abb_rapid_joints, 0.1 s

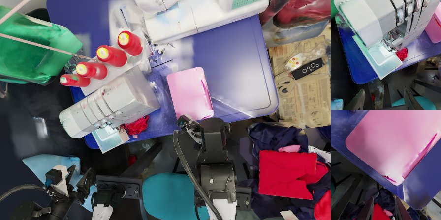R joints 6 87 74 -60 -6 -48, 325 -174 160, 29 15 -94, 80 -58 15, 30. L joints 4 49 72 -76 8 10, 197 223 280, 61 -9 -79, -14 -99 0, 55. Camera 449 -199 839, -10 24 -97, -3 -97 -24
T_ROB_R: MoveAbsJ [6.2,86.8,73.6,-59.5,-6.4,-47.8], vmax, fine, tool0;
T_ROB_R: g_MoveTo 29.8;
T_ROB_L: MoveAbsJ [4.5,49.3,71.9,-75.6,8.2,10.3], vmax, fine, tool0;
T_ROB_L: g_MoveTo 54.7;

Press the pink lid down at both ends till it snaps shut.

T_ROB_R: MoveAbsJ [10.1,94.4,86.2,-66.7,-4.2,-35.1], vmax, fine, tool0;
T_ROB_R: g_MoveTo 30.1;
T_ROB_L: MoveAbsJ [4.4,50.0,71.9,-75.7,8.0,10.2], vmax, fine, tool0;
